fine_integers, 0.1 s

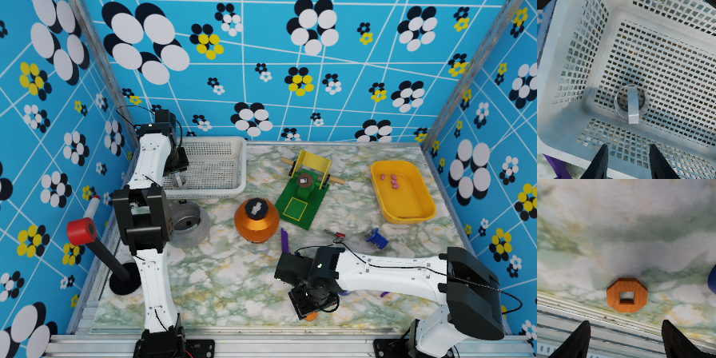R 106 -42 55, -1 0 -100, 37 -93 0, 65. L 504 377 123, 29 14 -95, 38 -92 -2, 39. Camera -126 86 876, 62 -2 -78, -1 -100 2
10617,-4181,5535,-30820,-5992,84,6526,50449,37724,12296,-29673,-5871,-4844,3912

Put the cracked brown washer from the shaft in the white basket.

10617,-4180,5526,-30811,-5976,61,6470,50542,37433,12513,-29741,-5928,-4857,4034
